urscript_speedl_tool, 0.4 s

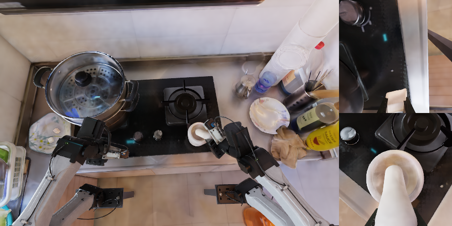R 174 766 197, -40 79 47, 75 -2 67, 34. L -255 772 140, 4 99 13, -10 13 -99, 17. Camera 924, 0 93 37, 100 0 0

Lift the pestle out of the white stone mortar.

speedl(in_tool([0.058, 0.115, -0.141, -0.12, -0.08, 0.23]), a=5) # right
rq_move(193) # right
speedl(in_tool([0.275, -0.024, -0.041, 0.01, 0.25, -0.45]), a=5) # left
rq_move(211) # left
